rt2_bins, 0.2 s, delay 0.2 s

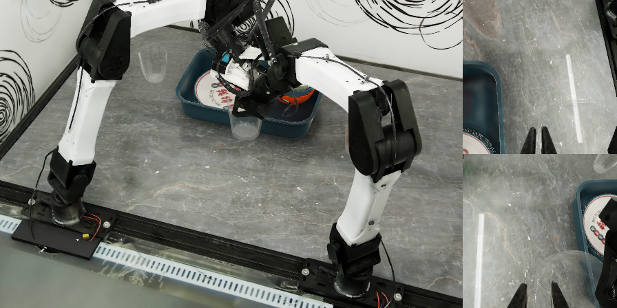R 232 -2 206, 16 59 -79, 99 -9 14, 21. L 309 -12 191, -16 -58 -80, -99 10 13, 6. Camera -765 -302 1089, 68 22 -70, 31 -95 0

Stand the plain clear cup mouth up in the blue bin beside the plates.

0 128 128 128 127 127 128 210 128 128 128 128 128 128 251
